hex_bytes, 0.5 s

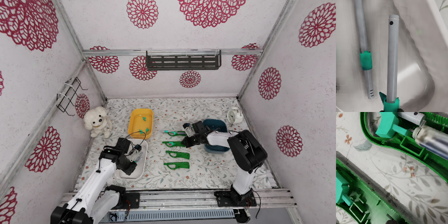R 99 865 448, -62 76 20, 74 48 48, 0. L -201 809 270, 14 98 14, 83 -4 -56, 11. Camera 880, 0 77 64, 100 0 0

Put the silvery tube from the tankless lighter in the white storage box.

8137E87F981B806800FFF7EE804864810808802C01
